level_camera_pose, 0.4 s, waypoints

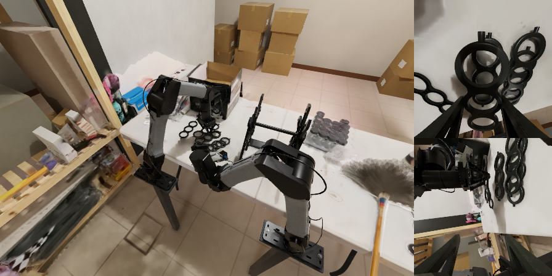R -41 581 502, -22 27 94, 8 96 -26, 78. L -3 640 710, 4 100 -3, 56 -5 -82, 59. Camera 706, 0 71 71, 100 0 0
R490645376478527594508596474078 L499660427504600497556495418059

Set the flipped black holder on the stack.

R490646375478528594509596474078 L501664427501600499553498415048
